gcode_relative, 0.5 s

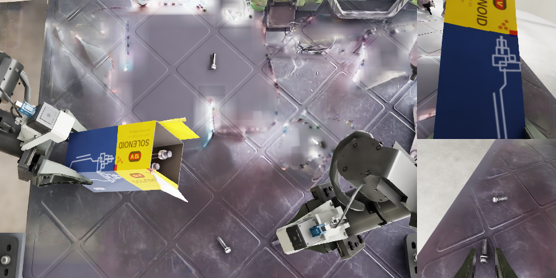R 31 -116 33, -27 73 -63, 93 37 2, 23. L 139 175 56, -29 -91 -30, -95 23 23, 56. Camera 1 -3 710, 25 1 -97, -1 -100 -1

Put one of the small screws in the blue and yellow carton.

T1 G91 G1 X0.0 Y-0.6 Z-9.1 A-0.1 B-0.1 C-0.1 S23.7
T2 G91 G1 X0.0 Y0.0 Z0.0 A0.0 B0.0 C0.0 S52.2
